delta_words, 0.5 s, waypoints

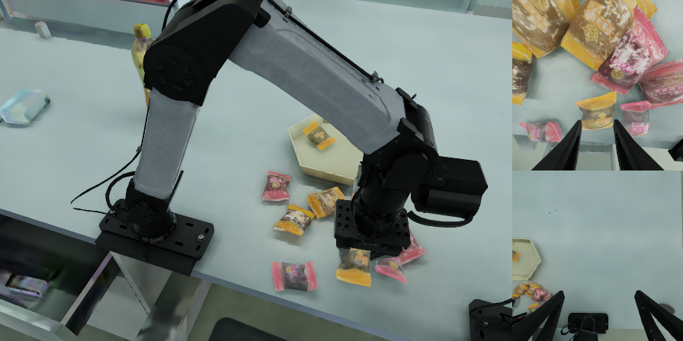R 533 244 401, 14 89 43, 95 0 -30, 95. L 162 511 292, -1 100 1, 98 1 -18, 44. Camera 551, -1 73 68, 100 1 0

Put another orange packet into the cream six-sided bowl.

R right 0 L down 25 near 1 tipnear 1 close 6
